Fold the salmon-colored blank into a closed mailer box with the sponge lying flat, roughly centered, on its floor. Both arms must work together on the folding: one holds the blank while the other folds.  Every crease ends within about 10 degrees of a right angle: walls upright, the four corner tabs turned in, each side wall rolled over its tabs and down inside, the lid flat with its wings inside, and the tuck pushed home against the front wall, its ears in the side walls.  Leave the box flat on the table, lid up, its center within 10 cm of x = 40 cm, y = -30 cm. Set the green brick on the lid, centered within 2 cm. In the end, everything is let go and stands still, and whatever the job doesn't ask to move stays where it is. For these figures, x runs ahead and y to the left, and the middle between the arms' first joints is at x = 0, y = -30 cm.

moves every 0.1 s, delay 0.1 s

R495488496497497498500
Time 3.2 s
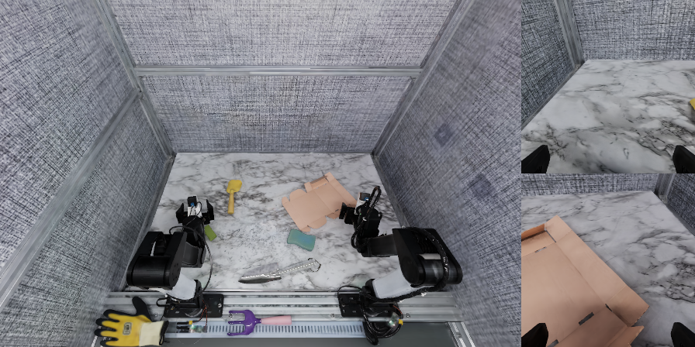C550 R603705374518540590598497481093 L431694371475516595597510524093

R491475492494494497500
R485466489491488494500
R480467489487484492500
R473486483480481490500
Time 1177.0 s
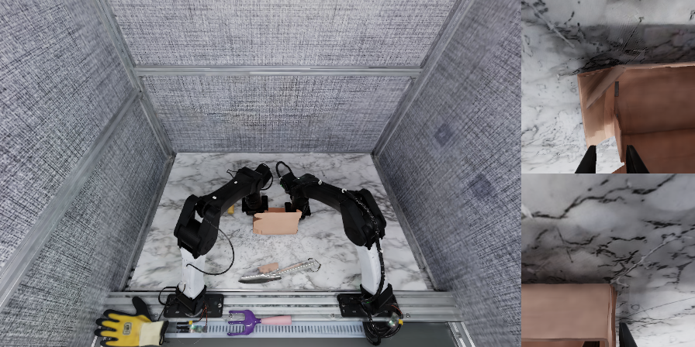C550 R537719361497600494600503503015 L497704360513599497599487501023

R499503500 L498500507498500504524
R499503500 L499498511499500503512
R499502500 L498497511500500503500
R499502500 L497498508
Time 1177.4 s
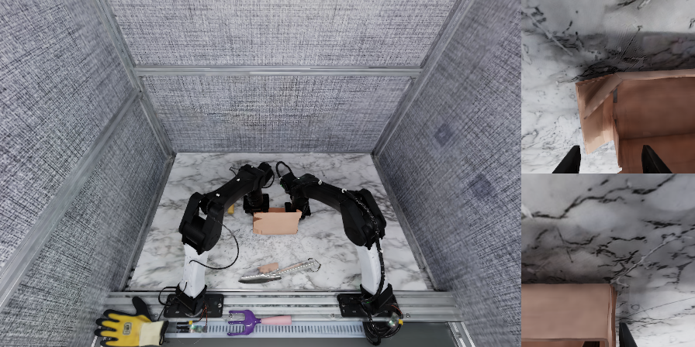C550 R537719361497600494600503503015 L498704362511599495599489501046

R499502500 L496498505
R499502500 L496499503
R499503499 L497498503
R499503499 L497498504
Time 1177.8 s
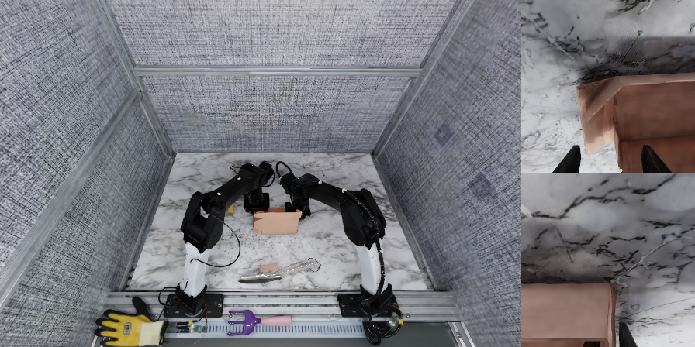C550 R537719361497600494600503503015 L498704362510599495600490501046

R499503499 L497498504
R499503500 L498499503
R499503500 L498500501
R499503500
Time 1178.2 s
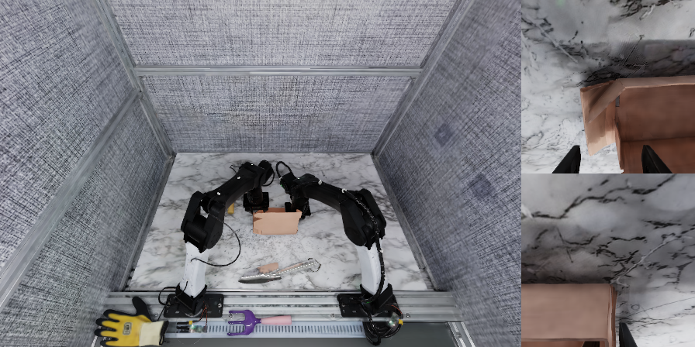C550 R537719361497600494600503503015 L497704363509599496600491501046

R499503499
R499503500
R499503500
R499503500
R499503499
R499503499
R499503500
R499503500 L500510502504499500500
R499503500 L500520504509499500500
R499503499 L500528503510498500500
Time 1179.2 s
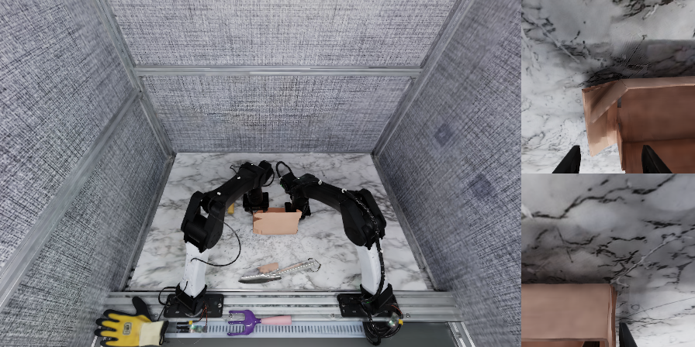C550 R537719361497600494600503503015 L496707363507600496600493501046

R499503500 L503521505512499499500
R499502500 L508506510513498497500
R499503500 L513496512515498496488
R499503500 L516491508516498496488
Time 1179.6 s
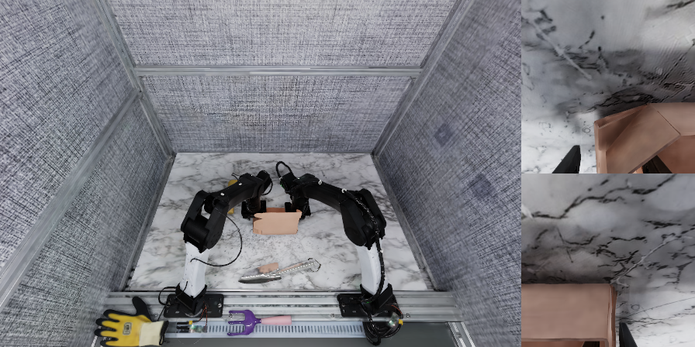C550 R537719361497600494600503503015 L494717363505600501600495502041

R499503499 L517491504513499497482
R499503499 L517490502510499497488
R499503500 L516490503507499495493
R499503500 L521491502506500496489
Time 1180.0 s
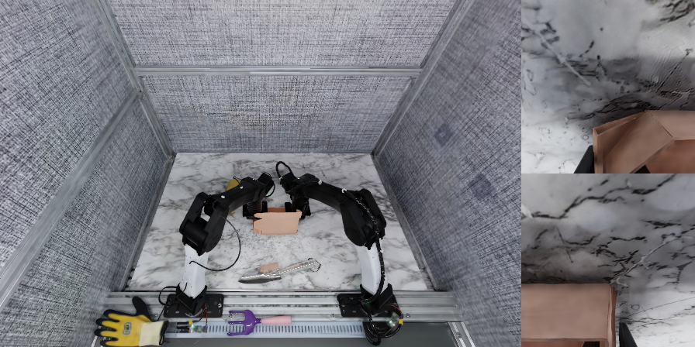C550 R537719361497600494600503503015 L494717363501600507600499502023

R499503500 L524491502506500497489
R499503500 L525492502506500496493
R499503500 L526496501505500495493
R499503500 L527498501503500493495
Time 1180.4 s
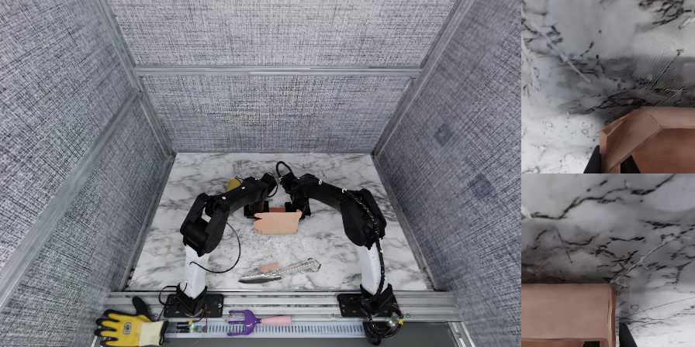C550 R537719361497600494600503503015 L495715363497599510600502502013

R499502500 L526498501503500493500
R499502500 L524500501502500493500
R500502500 L523502500502500493500
R500502500 L522502501502500493500
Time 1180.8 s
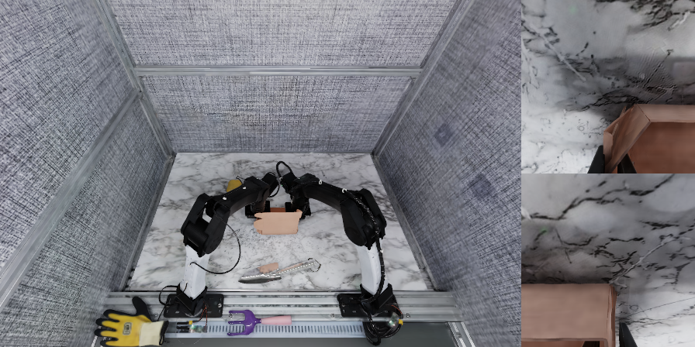C550 R537719361497600494600503503015 L496714363498599511600502502009

R500502500 L522503500502500493500
R499502500 L521503500502500493500
R499502500 L520503500502501493500
R499502500 L513503500501501495500
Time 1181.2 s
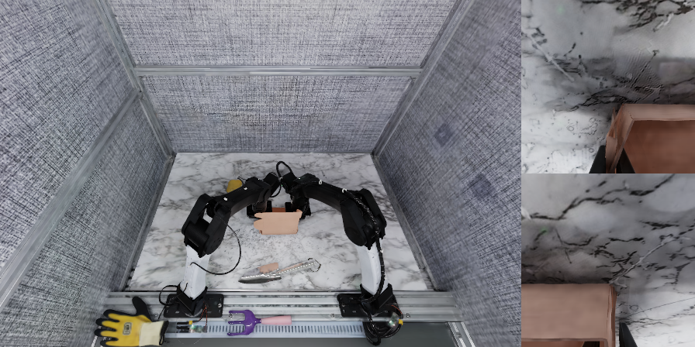C550 R537719361497600494600503503015 L501714364502599513600498501008

R500502500
R500502500
R500502500
R499502500
R499502500
R499502500
R500502500
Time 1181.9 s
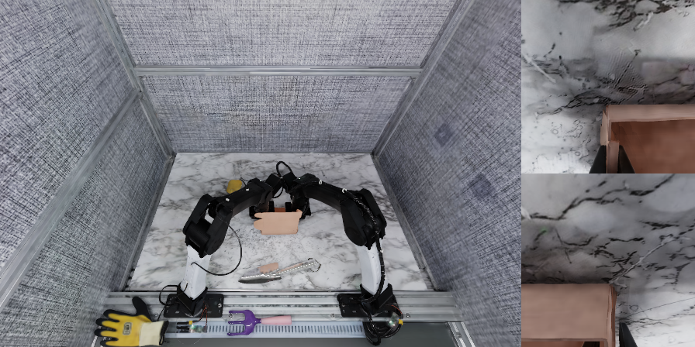C550 R537719361497600494600504503015 L501715364502599513600498501008

R500502500
R500502500
R500502500 L500500499500500499515
R499502500 L498500499500500499515
R499502500 L495499499500500500508
R500502500 L491497498500500503500
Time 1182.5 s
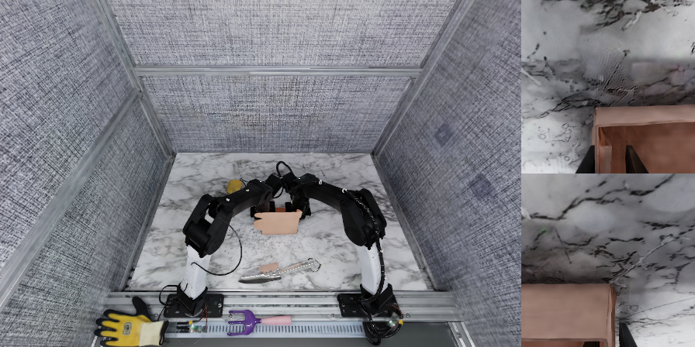C550 R537719361497600494600504503015 L503716363507599513600493501022

R500502500 L490499496500500504500
R500502500 L490500495500500504500
R500502500 L489502493500500504500
R500502500 L489500494500500504500
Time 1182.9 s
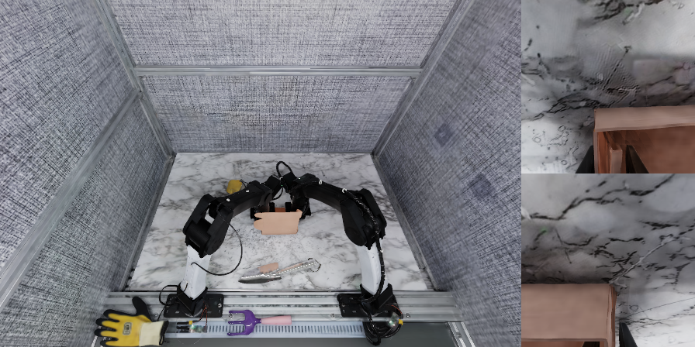C550 R537719361497600494600504503015 L503718362507599512600492502022

R500502500 L490498495501500504500
R499502500 L491497496501500504500
R499502500 L490495497502500505500
R500503500 L490495497501500505500
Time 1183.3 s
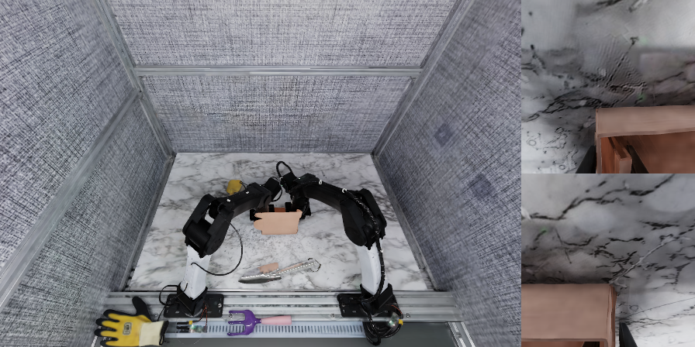C550 R537719361497600494600504503015 L503719362508599511600492502022

R500502500 L490495497501500505500
R500502500 L490495497501500505500
R500502500 L492495497501500505491
R500502500 L493495497501500505491
R500502500 L495496497501501505489
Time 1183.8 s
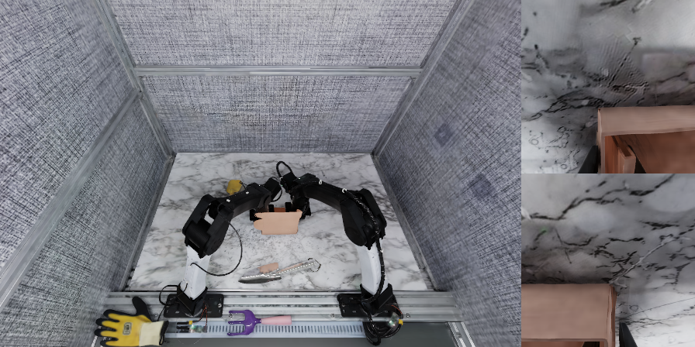C550 R537719361497600494600504503015 L502719362506599512600493503015

R500502500 L499496497501501503493
R500502500 L500496497
R500502500 L502496497
R500502500 L503496497
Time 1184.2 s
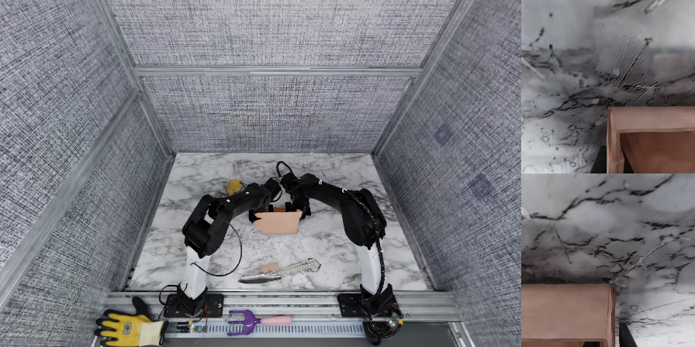C550 R537719361497600494600504503015 L501719362504599513600496503007

R500502500 L503496497
R500502500 L503496497
R500502500 L503496497
R500502500 L503496498
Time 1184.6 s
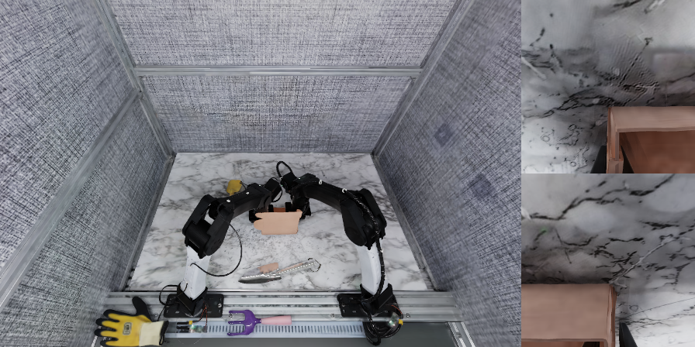C550 R537719361496600494600504503015 L501719362503599513600497502007

R500502500 L503496498
R500502500 L503496498
R500502500 L502496498
R500503500 L502496498
R500502500 L502497499
R500502500 L502497499
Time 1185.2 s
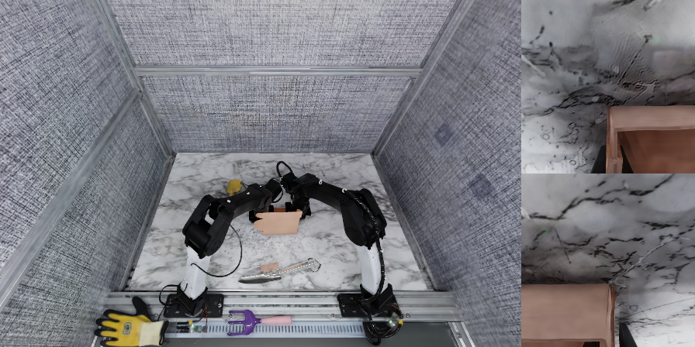C550 R537719361496600494600504503015 L501719361502599513600497502007

R500502500 L502497500
R499502500 L502497500
R499502500 L502497501
R499502500 L502497501
R499502500 L502497501
R499503500 L502497502
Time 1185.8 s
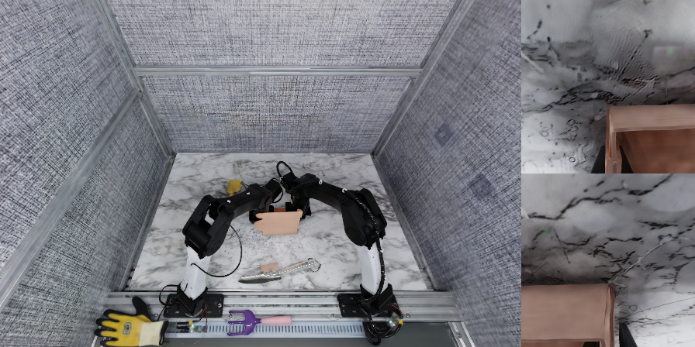C550 R537719361497600494600504503015 L501719361503599512600497502007

R499502500 L501497502
R499502500 L501497502
R499502500 L501498502
R499503500 L501498502
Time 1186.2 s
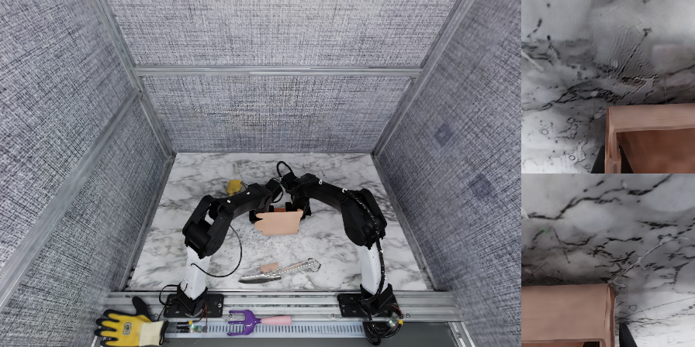C550 R537719361497600494600504503015 L501718360503599512600497502007

R499503500 L501499502
R499503500 L501499502
R499503500 L501499502
R499503500 L501501502
R499502500 L501503502
R502499501501498499505 L501503502
R504495501501496498505 L501503502
R503495501501496499500 L501503502
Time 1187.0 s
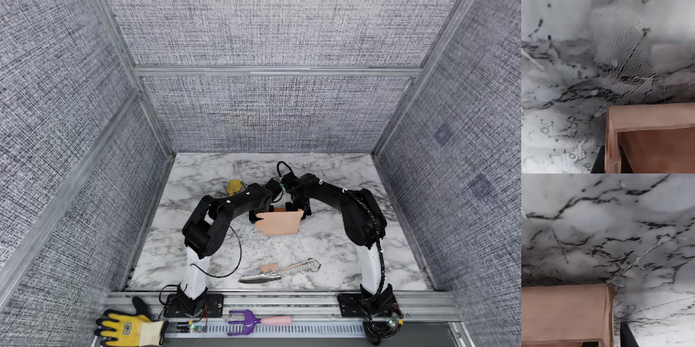C550 R538718361497600493600503503019 L501718360503599512600497502007

R501496501501497499500 L501503503
R501496506 L501503502
R500496510 L501503502
R500496511 L501503502
